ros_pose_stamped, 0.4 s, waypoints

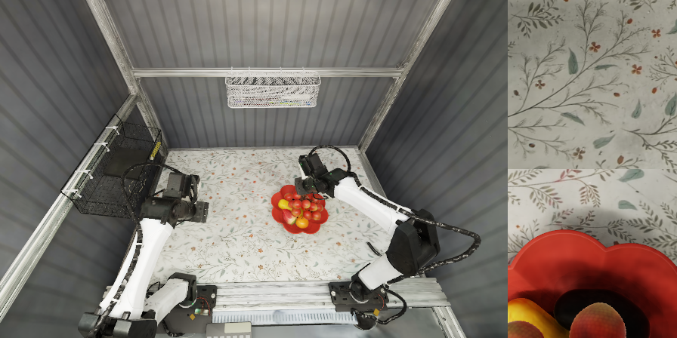R 368 -139 166, 55 9 -83, 17 -99 0, 13. L 235 270 212, 46 -7 -89, -15 -99 -1, 67. Camera -126 70 876, 64 -1 -77, -2 -100 0
right_pose: {position: {x: 0.3679, y: -0.1391, z: 0.1662}, orientation: {x: -0.954, y: -0.080, z: -0.289, w: 0.023}}
right_gripper: {position: 0.0127}
left_pose: {position: {x: 0.2349, y: 0.2699, z: 0.2121}, orientation: {x: 0.969, y: -0.075, z: 0.236, w: 0.015}}
left_gripper: {position: 0.0667}

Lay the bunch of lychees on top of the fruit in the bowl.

right_pose: {position: {x: 0.3662, y: -0.1403, z: 0.1616}, orientation: {x: -0.956, y: -0.077, z: -0.284, w: 0.023}}
right_gripper: {position: 0.0419}
left_pose: {position: {x: 0.2347, y: 0.2700, z: 0.2117}, orientation: {x: 0.970, y: -0.073, z: 0.233, w: 0.018}}
left_gripper: {position: 0.0676}
